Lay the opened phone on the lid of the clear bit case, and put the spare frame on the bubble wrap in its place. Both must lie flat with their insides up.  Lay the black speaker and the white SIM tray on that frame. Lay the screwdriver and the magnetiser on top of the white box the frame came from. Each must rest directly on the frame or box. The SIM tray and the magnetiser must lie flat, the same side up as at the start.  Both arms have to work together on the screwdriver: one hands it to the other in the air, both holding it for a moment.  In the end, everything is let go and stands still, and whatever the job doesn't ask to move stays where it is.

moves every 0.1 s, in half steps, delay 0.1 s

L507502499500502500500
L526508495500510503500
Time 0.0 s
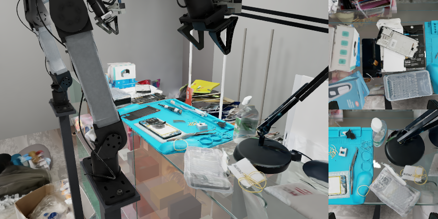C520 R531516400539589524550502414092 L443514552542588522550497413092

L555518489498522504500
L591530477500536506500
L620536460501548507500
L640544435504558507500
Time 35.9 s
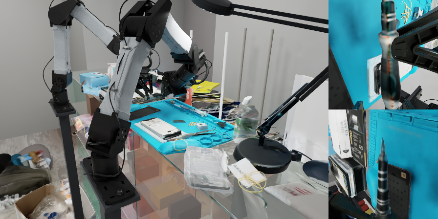C520 R499569489450565558540576449014 L487569482547566441541424449042

R487476518 L496460507492500494500
R491472520 L498458507493500493500
R491468522504502496490 L498460507493500493500
R492464524507502496490 L500460506495502491500
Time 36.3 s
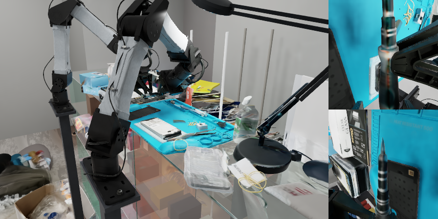C520 R496569490450566556538575446014 L487569483546565440543424451042

R497460525509502495490 L500460503495502491500
R499456528510500493490 L501458501495502491500
R499454531510500493490 L501458501495502489500
R498454530510500493490 L503458503495502489500
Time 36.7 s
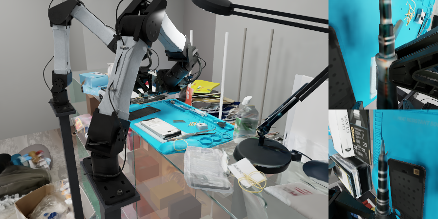C520 R495567492450566557538575446014 L486568484546565440544424452042

R498464521509500495490 L503464500496502490500
R501470516507500496490 L503478500497502494500
R504470516509500495490 L501490499
R504470516509500495490 L503494500
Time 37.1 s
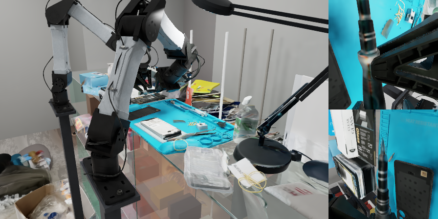C520 R494567493450566557538575446014 L486565484548562438541422453042

R504470516509500495490 L504494502
R504470516507500493490 L504494502
R504474513506500494490 L504494502
R503480509504500496490 L504496502
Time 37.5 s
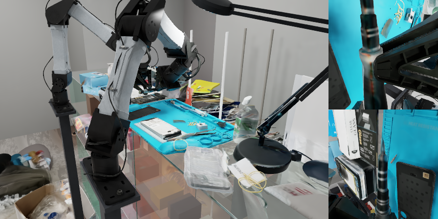C520 R494564495451565558539576448014 L486564484548562438541422453042

R500490503 L503496500
hold
hold
hold
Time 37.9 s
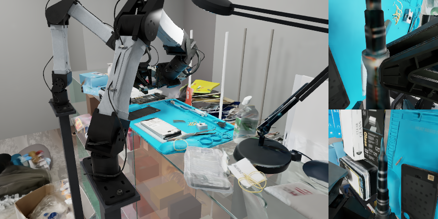C520 R494563495452565559540576448014 L487564484549562438540421453042

hold
L500500500500500500460
L500502500500500500460
R500504500 L503498497500502497481
R500504500 L503498497499500499481
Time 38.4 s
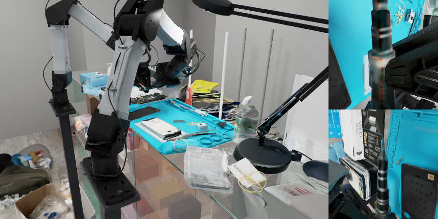C520 R495563495452565559540576448014 L487564484548563439541422453020

R500504500 L503498497499500499481
R500504500
R500504500
R500504500
R500504500
R499504499
R499506499
R499506499
R497506500
R499506499
R499506499
R496506498
R499506499
R499506499
R496506498500500503522
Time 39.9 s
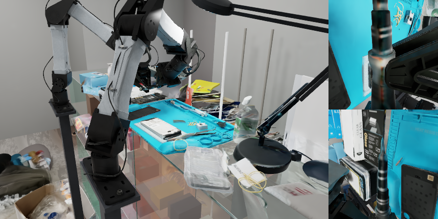C520 R495562495453565559540576448014 L487564484549562439541422453020

R496506498500500503522
R497506497499500501517 L496502498
R499508496 L493510504503500506490
R500508497 L494512506504498504490
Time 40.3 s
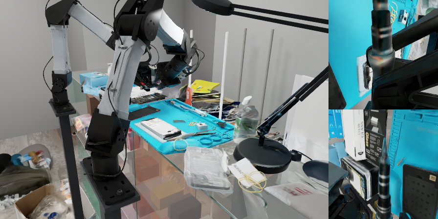C520 R494562496452565559540576449035 L488563484550560437539420454020

R500506497 L496508504
R501504499 L497508506
L497508506
R511490497 L497508506
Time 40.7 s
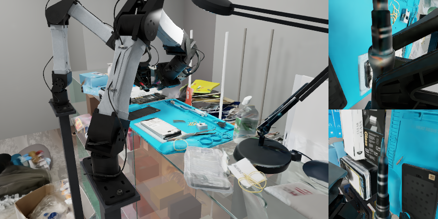C520 R494563495452565559539576449035 L487563484549561437540420454020

R523474495 L498506504
R547478480500500497500 L497506503
R571478476507498490500 L497504500
R568486482509498492500 L497504500
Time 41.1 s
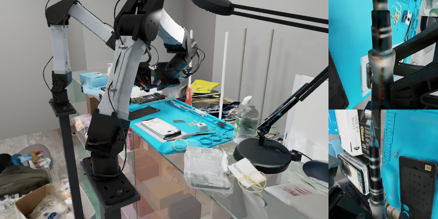C520 R495562492450567556538574445035 L487563484549561438540421453020

R563508479503494483500 L491498514
R557526476499488476500 L485492525
R546526481499490476500 L488488525
R560528473495490469500 L483482543501502499490
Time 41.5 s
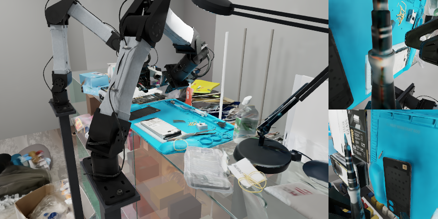C520 R503565486452570553543571445035 L486564487549563440542423452020

R566530462490488466500 L473482559504504502490
R560526467489490469500 L485476553503504497490
R573524469491488464505 L494466558513508496490
R577522465488486462505 L493462562521512502490
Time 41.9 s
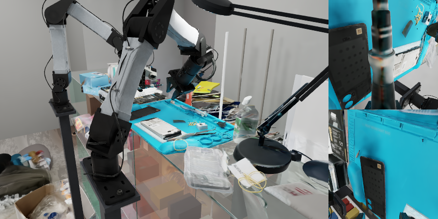C520 R509570480458578546553562443037 L478566495541570442550429450020

R569516473491490467500 L502468554518510496490
R573516469490488466500 L504480565527510496490
R577516462484486466500 L490494573531510509490
R586516457481484463500 L487500590538510516490
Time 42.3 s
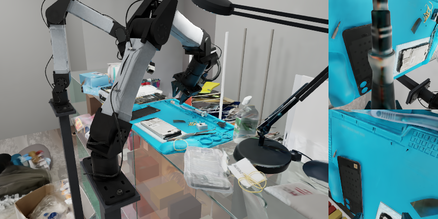C520 R516573474466586538564551442039 L474561504533578447552438441020

R592514454481484460500 L489506599543510517490
R589512454480484461500 L486516602545510518490
R586510454478484463500 L482518603543510519490
R583512457480484464505 L479524603543510522490
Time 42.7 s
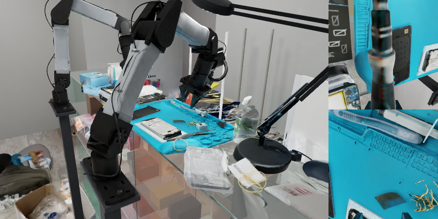C520 R526575468477593527574535443039 L469562517521590463555457428020

R582512455480484467505 L478524598543508522490
R576510455480484470500 L478528593542508521490
R575508457478486471500 L478530590539506521490
R570506458479486473500 L478532584536506521490
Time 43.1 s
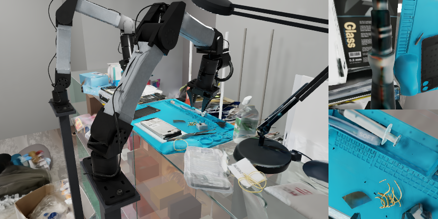C520 R534577462487598517582520446044 L464566529510598480554478419020

R569506459481486474500 L481534579533504521490
R566504462481488477500 L483536569528504518490
R563504462482490478500 L484540565522502515490
R559504466485492481500 L487544553515500510490
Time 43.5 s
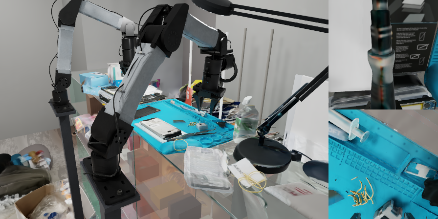C520 R540579458494599510586511449044 L462569537502600492553492415020

R555504467488494484500 L483550541508498509490
R544502474490496487500 L482544525504498510490
R543500478493496490500 L485542517503498509490
R540500481495496491500 L491540514501498507490
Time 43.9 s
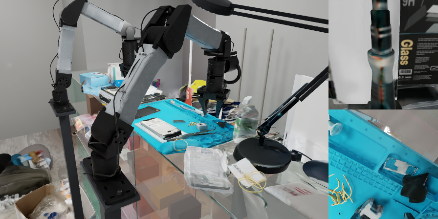C520 R544580454498600505587504451044 L461574542501600497552497415020

R540500484495498491500 L491540511500498506490
R537500484496498493500 L490538510498496507490
R536498485497498491500 L490538510498496507490
R536498485497498491500 L493536510500496506490
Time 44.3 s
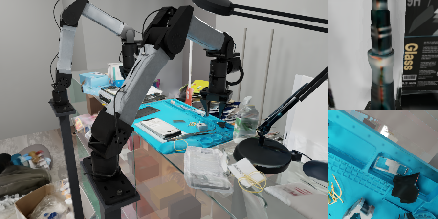C520 R546581452498600504588503453044 L460577543501600498552498414020

R536500485496500493500 L493536507500496506490
R536500485497500494500 L491534505498496507490
R533500488497500494500 L490528507498496507490
R528496492499500493500 L493524507498496507490
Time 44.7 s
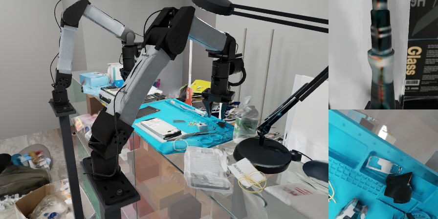C520 R548582451499600503588503453044 L460580543501600498552498414020

R526494495499500493500 L493522507500496506490
R524494496499500493500 L494520508500496506490
R524494496499500493500 L494520508500496506490
R524494496499500493500 L493520507500496506490
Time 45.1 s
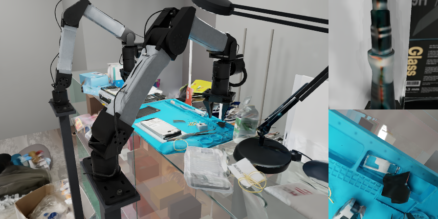C520 R548582450499600503588503452044 L460580543501600498552498414020

R521494496499500493500 L494516506
R516498496 L496508504
R509500497 L496506504
R504500499 L496506504
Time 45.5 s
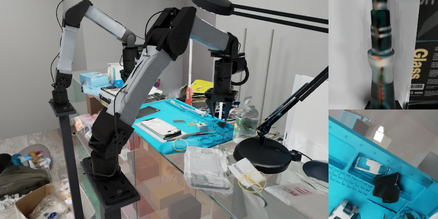C520 R551581450502600502588500453044 L460582543499600497552498415020

R501500501 L496506504
L497504503
L497504503
L497504503
L497504503
L497504503
L497502503
L497502503
L497502503
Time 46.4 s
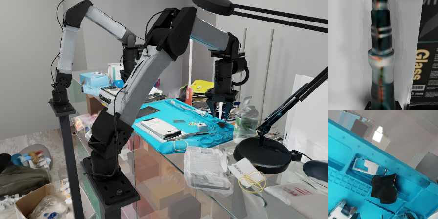C520 R551581450502600502588499453044 L460582543499600497553498415020

L497502503
L497502503
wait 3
L499502501501500501514
L499502501501500501514
L499502501501500501512
L497504497
L497504497
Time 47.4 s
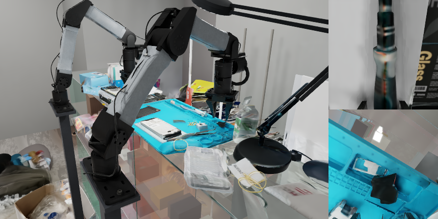C520 R551581450502600502588499453044 L460582544499600498553499415033

L497502497
L497502497
L497502497
R501508499499500501505 L501496499
R504516499497502503505 L506488500
R503522497496502504500 L511476503
R500524497497502506500 L517464506
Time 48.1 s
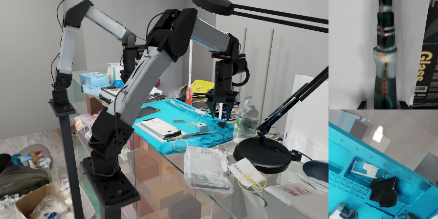C520 R552583450501600502588500453048 L460582544498600498553499416033

R499520496497502506500 L515454505
R500514497 L517448503502502493500
R502510496 L521446502502502487500
R502508496 L525444501502502484500
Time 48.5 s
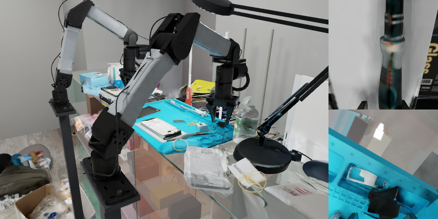C520 R551586450499600500588501453048 L457580544492600498553502415033

R502508496499502501500 L524442499500502483500
R502510496 L525438501502502482500
R502508496 L528440501503500480500
R504506499 L530438499502502479500
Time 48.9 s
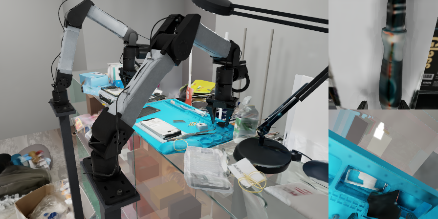C520 R551587450499600500588501453048 L456580544490599497553503415033

R506506500 L528434501502502479500
R504504499 L531434501503502477500
R503504497 L532438502503502477500
R502502496 L531442501503502477500
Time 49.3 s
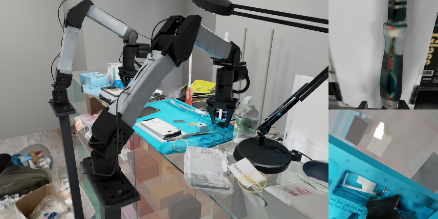C520 R552588450499600500588501453048 L456578544490599497553503416033

R502502496 L531444501502502479500
R502500496 L531444501502502479500
R500502494 L531444501502502479500
R502500496 L527452499503502480500
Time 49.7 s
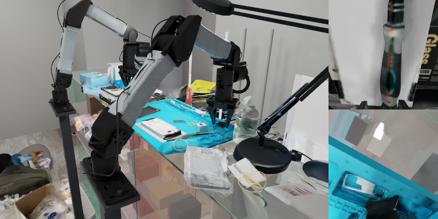C520 R552588450499600500588501453048 L457576544492600498553502416033

R500502497 L517470495499502487500
L509490492497502494500
L504502493
L503502494
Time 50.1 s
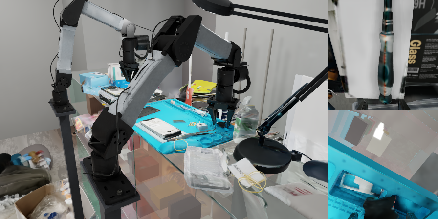C520 R552588450499600500588501452048 L460571545499600499554500416033

L500502494
L500502497
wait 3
R499500499499500501495
R499500499499500501495
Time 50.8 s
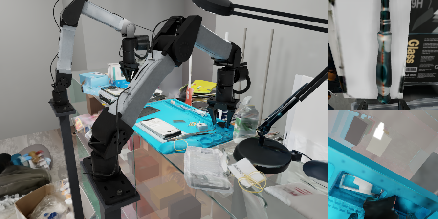C520 R552588450499600500588501452047 L460571544499600499553499415033

R500498500499500501494
R501496501500500500494
R501496501500500500494
R500498500500500500494
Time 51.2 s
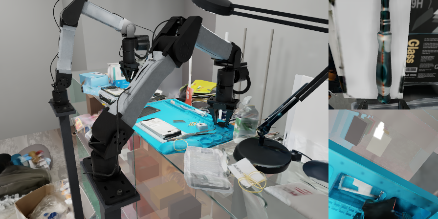C520 R552588450499600499588501452038 L460571544499600499553499415033

R500498500500500500494
R500498500500500500494
R499500499500500500494
R499500499500500500494
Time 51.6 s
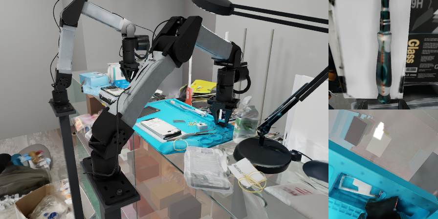C520 R553588450499600499588501452032 L460571544499600499553499415033

R499500499500500500495
R499500499500500500495
R499500499500500500507
hold
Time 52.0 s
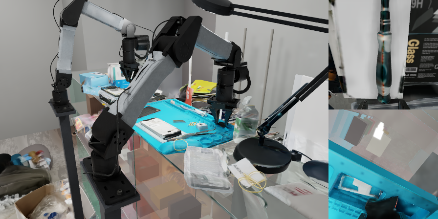C520 R553588450499600499588501452031 L460571544499600499553499415033

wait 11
R501484504
R507468510
R492442521
R486428544506500494500
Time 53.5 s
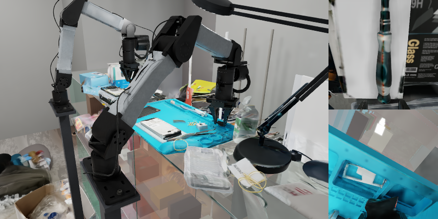C520 R551586449496600497587502451031 L460571544499600499553499415033

R463440549507500493500
R442450558507498490500
R437454549509500492500
R433456537509502492500
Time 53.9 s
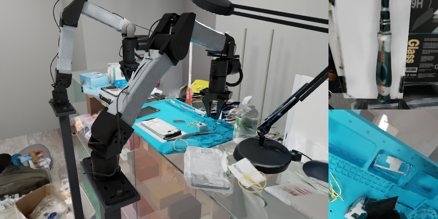C520 R543581453495600495588502452031 L460571544499600499553499415033

R430460528509502492500
R441466523509502492500
R437466524509502492500
R430466522507502493500
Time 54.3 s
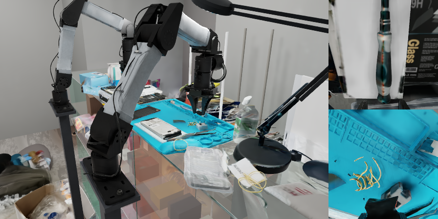C520 R531578455496600495588501452031 L460571544499600499553499415033

R444468517509502495500
R442470517510502493500
R436470514510502493500
R426472507509502495500
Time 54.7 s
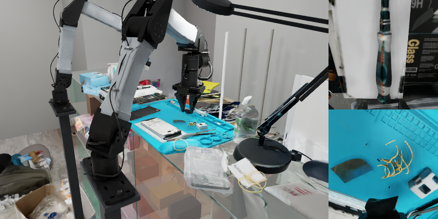C520 R519577454496600495587501451031 L460571544499600499553499415033

R423474509509500495500
R429480507509502495500
R435488507509502495500
R440494507509502495500
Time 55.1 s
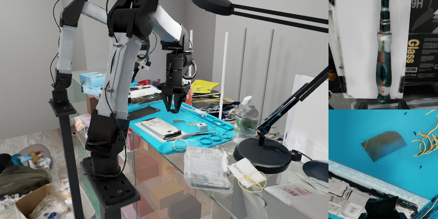C520 R506576452497600495588500452031 L460571544499600498553499415033

R445496506509502497500
R450496509509502497500
R457496510509502497500
R470492515510502496500
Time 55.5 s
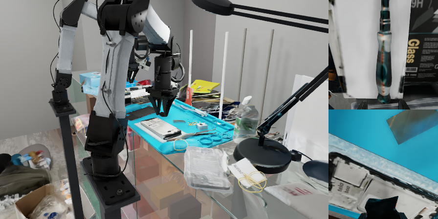C520 R498578451498600495588499452031 L460571544499600498553499415033

R476494515509502497500
R478494515509502497500
R478494515509500497500
R483494517510500496500
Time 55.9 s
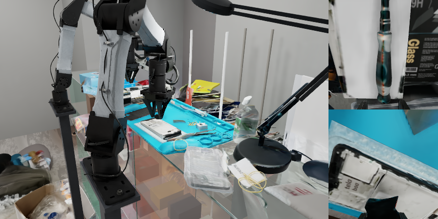C520 R494580450498600494587499451031 L460571544499600498553499415033

R485494519511498497500
R487496518510498499500
R490492518509498497500
R490492518509498497500
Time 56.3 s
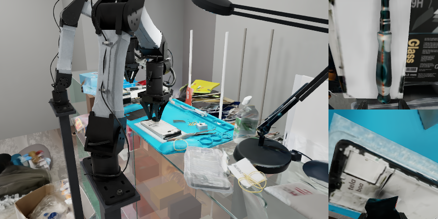C520 R492582449498600495587499450031 L460571544499600498553499415033

R491494520509498497500
R492492518510498499500
R494488520510498499500
R497486520510498499500
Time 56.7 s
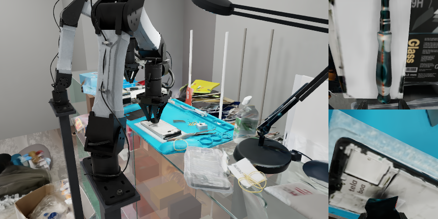C520 R491583449498600495587499450031 L460571544499600498553499415033

R498484521509498497500
R498484521509498497500
R498484521509498497500
R498484521509498497500
R501486518509498497500
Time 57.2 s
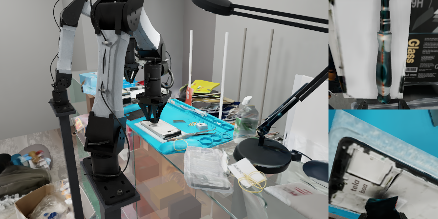C520 R491583450499600496587499451031 L460571544499600498553499415033

R502490514507500499500
R503492511
R503494509
R501496507
